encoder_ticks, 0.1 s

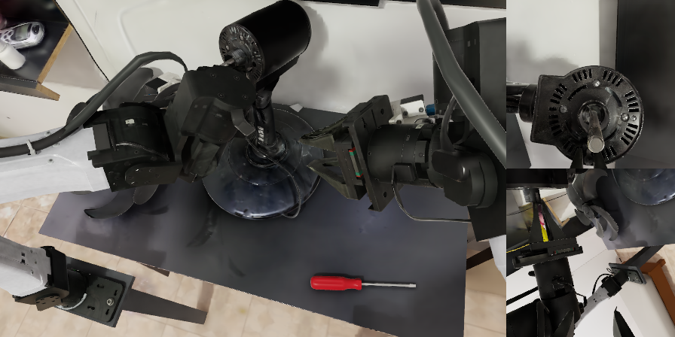R joints 18 71 79 -62 -44 70, 231 -108 409, 18 80 -58, -50 -43 -75, 29. L joints -54 94 76 -17 -53 -117, 362 33 368, 94 6 -34, 34 -1 94, 7. Camera 31 -144 781, 39 24 -89, 27 -95 -14
2256,2857,2941,1344,1548,2841,29,1430,3119,2911,1857,1449,718,7

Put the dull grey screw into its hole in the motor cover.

2256,2857,2941,1344,1548,2842,30,1432,3126,2917,1859,1448,716,0
